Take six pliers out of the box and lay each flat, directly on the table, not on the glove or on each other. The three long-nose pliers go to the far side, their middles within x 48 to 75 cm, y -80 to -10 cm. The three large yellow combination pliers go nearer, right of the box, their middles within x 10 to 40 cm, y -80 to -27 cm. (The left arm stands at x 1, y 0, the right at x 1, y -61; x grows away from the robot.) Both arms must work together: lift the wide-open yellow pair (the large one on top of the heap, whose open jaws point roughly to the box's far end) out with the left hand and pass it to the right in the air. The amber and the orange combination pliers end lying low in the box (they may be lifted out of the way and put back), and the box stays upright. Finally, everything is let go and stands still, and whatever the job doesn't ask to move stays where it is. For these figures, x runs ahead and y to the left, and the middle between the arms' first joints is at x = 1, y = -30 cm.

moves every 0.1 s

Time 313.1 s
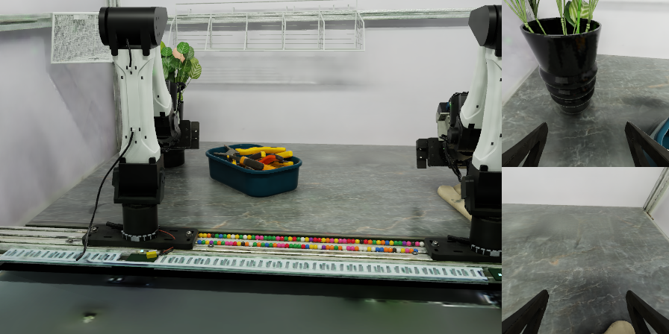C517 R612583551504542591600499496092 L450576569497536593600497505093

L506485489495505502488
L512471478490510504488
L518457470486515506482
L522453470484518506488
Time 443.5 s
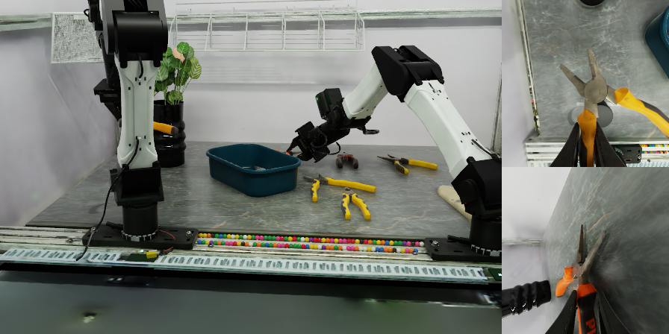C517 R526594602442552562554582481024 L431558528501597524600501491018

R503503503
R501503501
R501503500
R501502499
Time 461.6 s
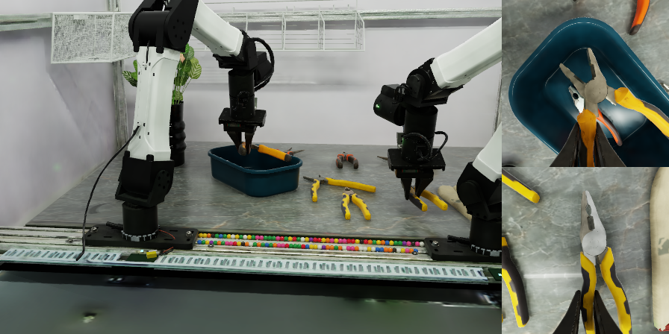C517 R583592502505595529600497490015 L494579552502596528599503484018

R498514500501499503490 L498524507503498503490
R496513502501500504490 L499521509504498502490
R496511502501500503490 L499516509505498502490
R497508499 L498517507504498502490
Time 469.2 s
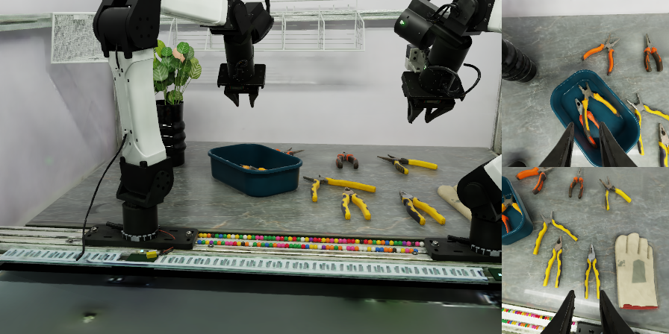C517 R581549500494578562600501508030 L495550551506579562600500490031

hold
hold
hold
hold
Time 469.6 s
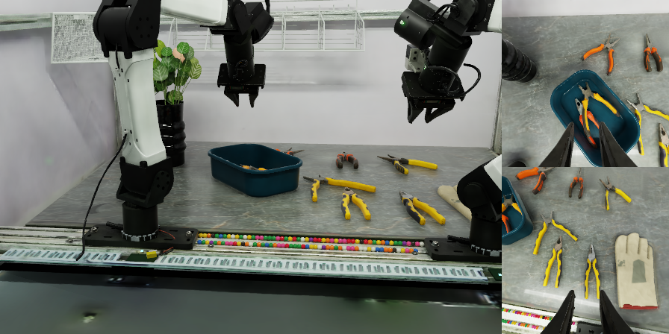C517 R581549500494578562600501508030 L495550551506579562600500490031

hold
hold
hold
hold
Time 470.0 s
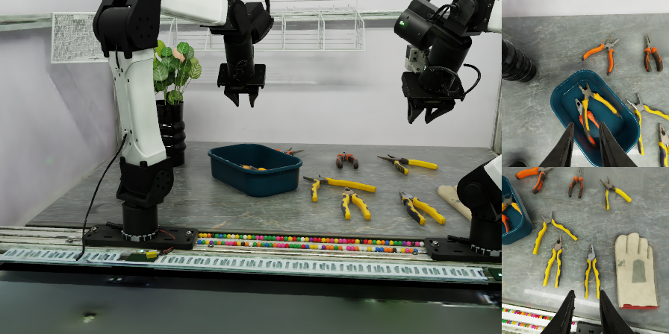C517 R581549500494578562600501508030 L495550551506579562600500490031

done
